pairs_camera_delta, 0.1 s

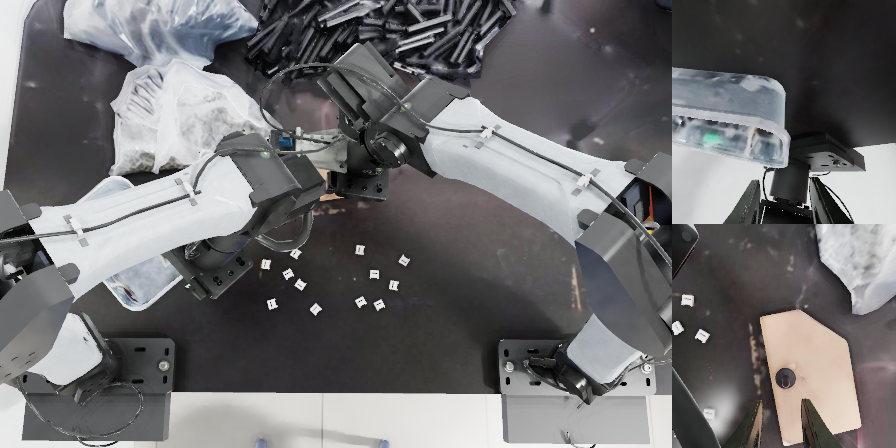R -2 -63 827, -41 20 89, 2 -97 23, 29. L -189 60 780, -50 39 78, 66 75 5, 36. Camera 865, 0 -22 -98

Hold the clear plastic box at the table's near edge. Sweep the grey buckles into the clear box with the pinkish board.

R: position x=+0 y=+0 z=+1 rotation rx=+0.1 ry=+0.0 rz=+0.1 grip=-1 | L: position x=+0 y=+0 z=+0 grip=-1
